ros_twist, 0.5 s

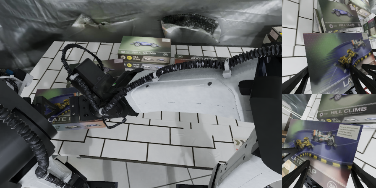R 210 173 116, 38 50 -78, 39 -85 -36, 94. L 201 319 120, 57 -34 -75, -9 -93 36, 94. Camera -90 7 558, 64 3 -77, 4 -100 -1

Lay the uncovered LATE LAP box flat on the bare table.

right_twist: {linear: {x: -0.004, y: 0.002, z: -0.049}, angular: {x: 0.00, y: -0.01, z: 0.00}}
right_gripper: {position: 0.094}
left_twist: {linear: {x: -0.007, y: -0.001, z: -0.052}, angular: {x: -0.01, y: 0.00, z: 0.00}}
left_gripper: {position: 0.094}
